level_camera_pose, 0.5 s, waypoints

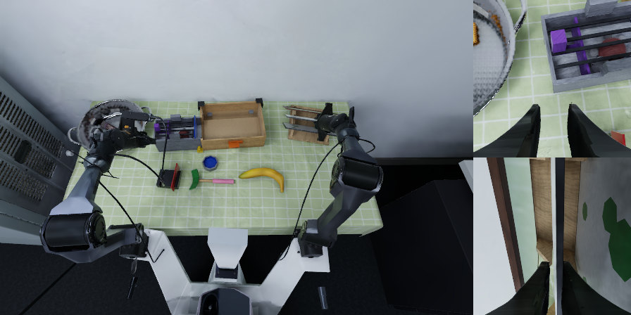R 342 808 587, -5 77 64, -14 63 -76, 7. L -319 755 468, 7 83 56, 99 0 -12, 20. Camera 938, 2 89 46, 100 -2 0
R585702397495577564486563424007 L420689367507583556599500488020

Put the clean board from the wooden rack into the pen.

R584694391495577564486563424000
